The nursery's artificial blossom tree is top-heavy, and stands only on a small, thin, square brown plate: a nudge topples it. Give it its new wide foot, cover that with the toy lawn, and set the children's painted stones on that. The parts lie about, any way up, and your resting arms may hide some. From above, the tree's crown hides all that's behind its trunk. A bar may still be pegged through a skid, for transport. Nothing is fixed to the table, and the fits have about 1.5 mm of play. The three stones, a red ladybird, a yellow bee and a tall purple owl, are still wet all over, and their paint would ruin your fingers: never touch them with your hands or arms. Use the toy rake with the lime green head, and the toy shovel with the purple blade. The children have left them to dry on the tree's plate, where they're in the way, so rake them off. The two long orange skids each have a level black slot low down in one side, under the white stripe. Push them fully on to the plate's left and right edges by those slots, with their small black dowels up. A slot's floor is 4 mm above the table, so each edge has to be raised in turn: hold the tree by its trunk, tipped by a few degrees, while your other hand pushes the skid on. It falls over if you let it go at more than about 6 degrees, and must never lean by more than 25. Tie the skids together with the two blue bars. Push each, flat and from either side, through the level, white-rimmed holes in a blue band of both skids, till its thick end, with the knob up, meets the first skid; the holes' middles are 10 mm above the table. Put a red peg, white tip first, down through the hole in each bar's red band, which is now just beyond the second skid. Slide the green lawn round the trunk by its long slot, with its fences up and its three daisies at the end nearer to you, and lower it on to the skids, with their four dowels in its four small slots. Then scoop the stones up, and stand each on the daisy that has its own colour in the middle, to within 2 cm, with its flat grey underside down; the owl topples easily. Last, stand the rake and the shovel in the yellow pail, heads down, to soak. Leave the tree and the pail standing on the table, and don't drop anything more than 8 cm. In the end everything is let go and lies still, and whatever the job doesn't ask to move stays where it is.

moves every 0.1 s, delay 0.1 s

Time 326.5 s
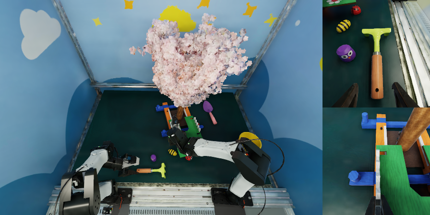C550 R520694363484564575598499522006 L472699312583555500500499400048

R499497499
R499497499
R500497500
R500499499
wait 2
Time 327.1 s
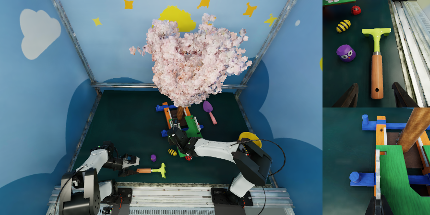C550 R520693364483563576598500522006 L472699312583555500500499400048

hold
R498502506
R496502512500501500495
R494502521
R494508526
R494514528498499498495
R493516527497498498495
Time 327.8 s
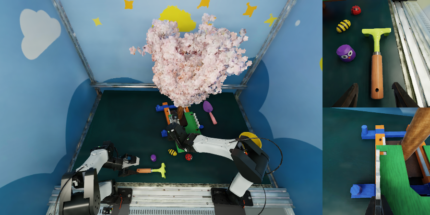C550 R519690370484561578598501519006 L472699312583555500500499400048

R490515527497497498495
R488513527497496499495
R488513527497496499495
R489515526497496499495
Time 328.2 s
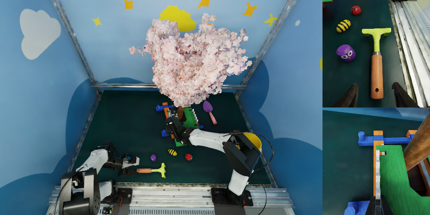C550 R517690380485560578598501518006 L472699312583555500500499400048

R490516525496496498495
R490517523496496498495
R492518514496496498495
R494520511495496498495
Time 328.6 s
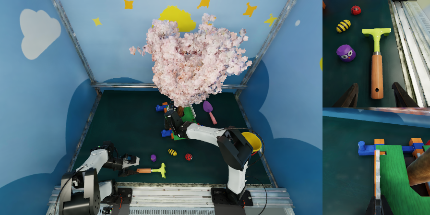C550 R515689389485559579598501518006 L472699312583555500500499400048

R494521509495497498495
R494520508495497498495
R496524504495497498495
R498527500495497497495
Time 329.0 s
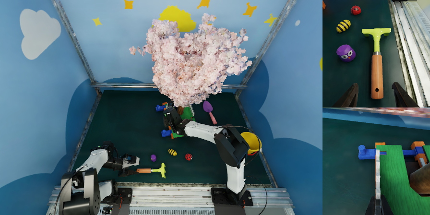C550 R514689393484559579598501518006 L472699312583555500500499400048

R498529500495497498495
R498530500495497498495
R498529500496497499495
R498528499497497499495
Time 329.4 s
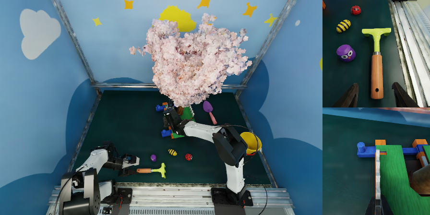C550 R514692393485561578598500519006 L472699312583555500500499400048

R498527499497497499495
R499527498496498499495
R499526497496498498495
R499525497496498498495
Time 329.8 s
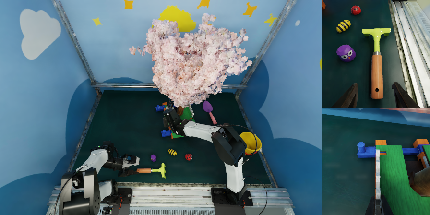C550 R513693394484560578598501519006 L472699312583555500500499400048

R499524497496498499495
R499524497496498499495
R499521497496498499495
R498514497497498500495
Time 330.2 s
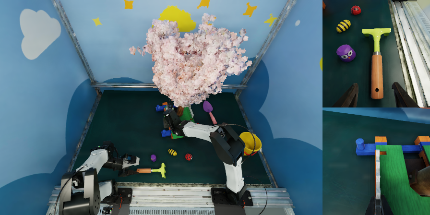C550 R514697393485562577598500519006 L472699312583555500500499400048

R499505498
hold
hold
hold
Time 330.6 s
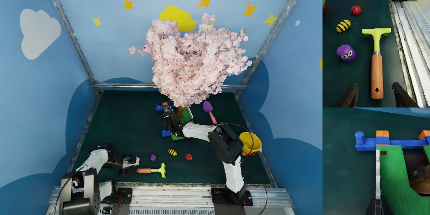C550 R513700393484563576598500520006 L472699312583555500500499400048

hold
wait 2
R502500500500499500495
R503501501
R503500501
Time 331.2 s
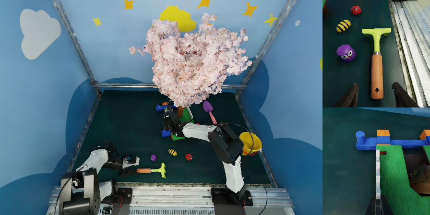C550 R513700393483563575598501521006 L472699312583555500500499400048

R502498501
R502497501
R501497501
R501497501
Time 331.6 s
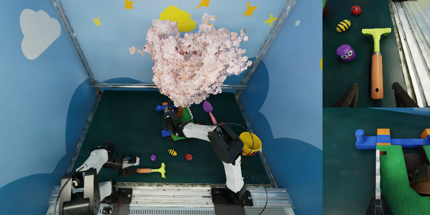C550 R514701393483564575598501522006 L472699312583555500500499400048

R502497501
R502497501
R501497501
R501497501
R501497501
R501497501
R501497501
R501497500
R500497500
R500497500
R500497500
R500497500
R500498500
R500498500
R500498500
R500498500
R500498500
R500498500
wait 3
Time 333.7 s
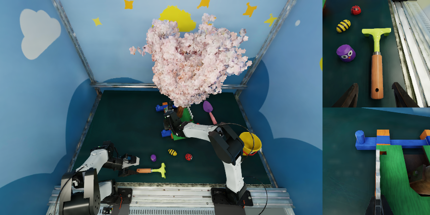C550 R514700393483563575598501522006 L472699312583555500500499400048

hold
R500502500
R501504500
R501506499499500499495
R501508499
R501508499
R501508499
R501508499
R501508499
R501508499
R501507499
R500506500
R500505500
R500505500
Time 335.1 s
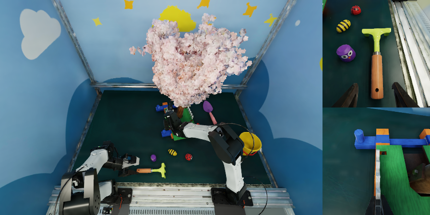C550 R514701393483563575598500522006 L472699312583555500500499400048

R500505500
R500505500
R500505500
R500504500
R500503500
R500502500
hold
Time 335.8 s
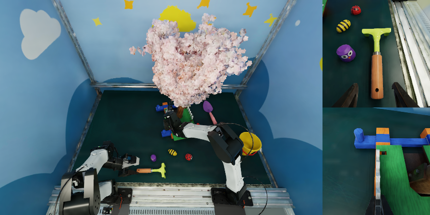C550 R514702393483564575598500522006 L472699312583555500500499400048

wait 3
R501501499 L504509499
L507517499499501500500
L507516499
L508514504
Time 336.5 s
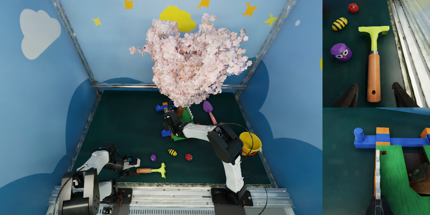C550 R514702393483564575598500522006 L473702310583555498499498400048

L509512506
L510512505
L508509506
L508506508502498498500
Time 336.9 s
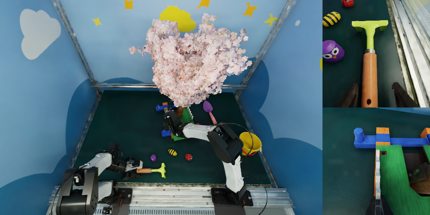C550 R514702393483564575598500522006 L475707309583556496498497400048

L508504508502499498500
L509504506502499498500
L509504506502499498500
L509504505
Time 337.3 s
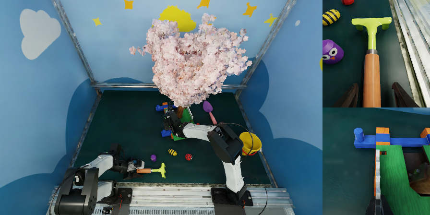C550 R514702393483564575598500522006 L477709310582557497498497400048

L507501506502499498500
L505499506502499498500
L504498506502499498500
L503498504
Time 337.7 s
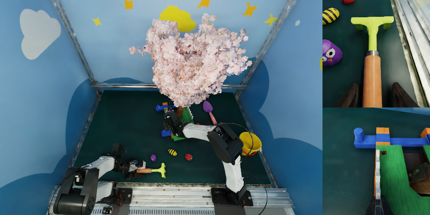C550 R514702393483563575598500522006 L478710311582557498499497400048

L503498502
L502498502
R501500499500500500518 L502498501501500498460
R501501499500500500518 L502498500500500498460
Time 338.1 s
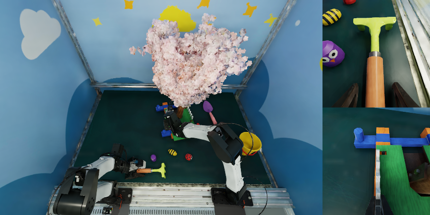C550 R514702393483564575598500522007 L478710311583556499499499400038

R500500500500500500514 L501499499500500499472
R499497501 L501499499500501499479
R498496502 L501499500500501499479
R498496502 L501499500500500499479
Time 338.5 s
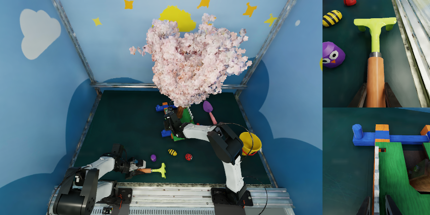C550 R515703392484564575598500522022 L479710311583555499499499400022

R498496502
R498496502
R498496502
R498496502
R498496502
R498496502
R499497501
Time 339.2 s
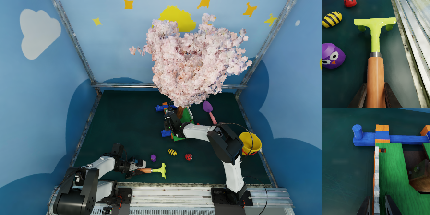C550 R515703392483564575598500522022 L479710311584555499499499400022

R499498501
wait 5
R501486494 L500491500
R503471488 L500482500
R505459471501501499500 L500471499
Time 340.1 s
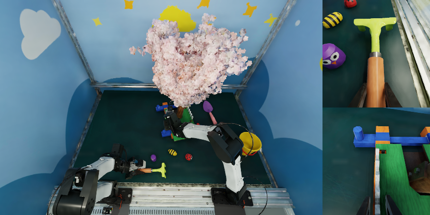C550 R515702392483564575598500522022 L479709311584555499499500400022

R507452456503503499500 L500464500
R508464447502503497500 L499468497496500501490
R511484445500504495500 L499475494494500501490
R517498450498506493500 L499481493493500501490
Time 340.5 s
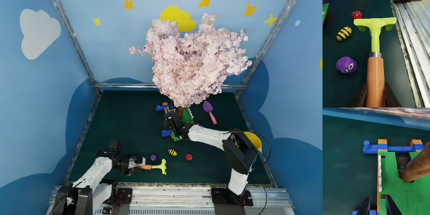C550 R514684382482559579598500522022 L479699313584554502499504400022

R518506464498506494500 L499487495495500501490
R529503472498505495500 L499491498497500501490
R539500477499504497500 L499494499
R546498476499504497500 L499495500
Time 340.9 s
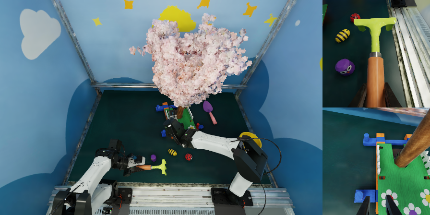C550 R518682371487560579598496520022 L479696311584555499499499400022

R548497487498503499526 L499495502
R549501498498501499526 L499495503
R549508504496499499514 L500496503
R533511501496496499500
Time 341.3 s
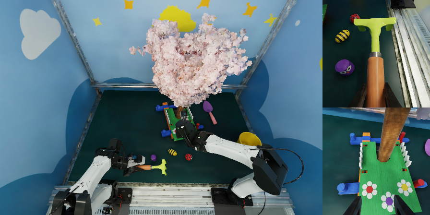C550 R534679368491559580599496514047 L479695311584555499499498400022

R526509502496494500500
R526508504497493501500
R533509506497493501500
R526508504498494501500
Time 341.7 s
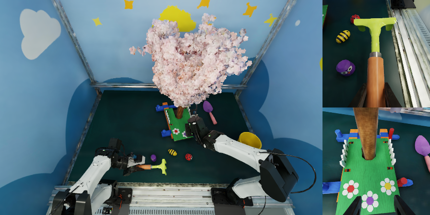C550 R547680371491562578599496514047 L479694311584555499499499400022

R522509505499493501500
R522510507499492501500
R529513510499493501500
R523510508499494501500
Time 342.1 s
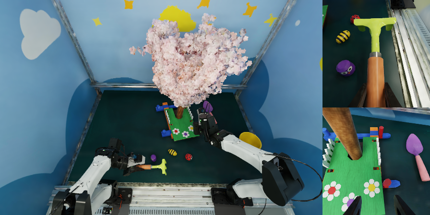C550 R559682374491563577599497514047 L479694311584555499499499400022

R518511509500493501500
R518513511501493501500
R525518515500493500500
R520520511499494500500
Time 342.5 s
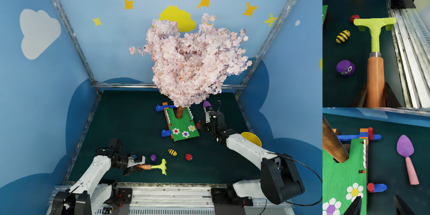C550 R569683379491562578599497514047 L479694311584555499499499400022

R516522513499494499500
R515523515500494500500
R520526519501495499500
R517521515501496500500
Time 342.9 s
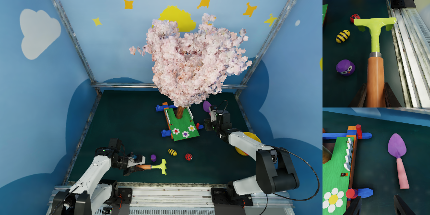C550 R579689384492563578599496513047 L479694311583555499499499400022

R515518517502495500500
R514516518503495500500
R517518520503496500500
R515514519503496500500
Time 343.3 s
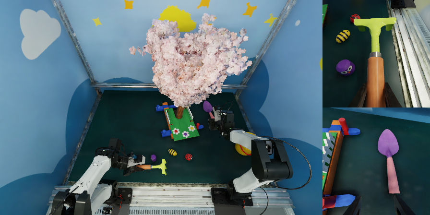C550 R587696389494563577599494512047 L479694311583555499499499400022

R506506516504495500500
R503502514504495500500
R502503512503495501500
R504506511502496501500
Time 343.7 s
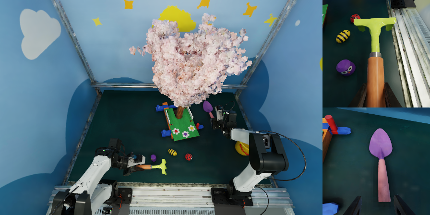C550 R592698393495562579599492512047 L479694311583555499499499400022

R503508509501496501500
R501508507501496501500
R500508506501496501500
R500507506501497501500
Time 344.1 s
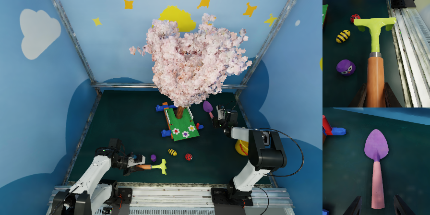C550 R595699396495561579599492512047 L479694311583555499499499400022

R501507507501497501500
R499506506501497501500
R498505504501497502500
R496505502501496502500
